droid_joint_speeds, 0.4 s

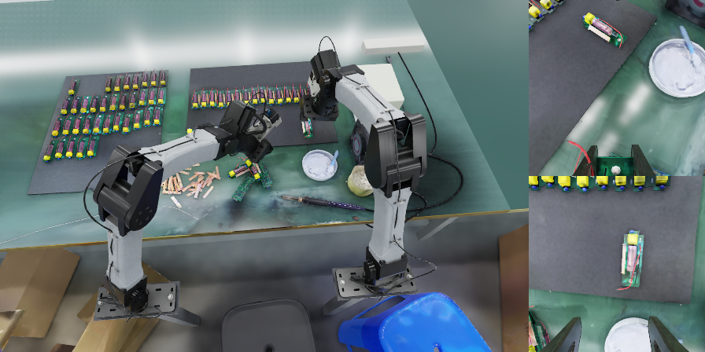R joints 11 120 103 -53 -5 11, 475 -200 121, 33 15 -93, 4 -99 -15, 57. L joints -39 118 85 -17 13 10, 394 -56 96, 34 -56 -75, -82 -57 6, 29. Camera -134 -18 870, 48 -3 -87, -8 -100 -1

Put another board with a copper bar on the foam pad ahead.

[-0.09, -0.36, -0.46, 0.08, -0.40, -0.05, 0.37, 0.16, 0.23, 0.36, -0.13, -0.17, -0.28, 0.81]
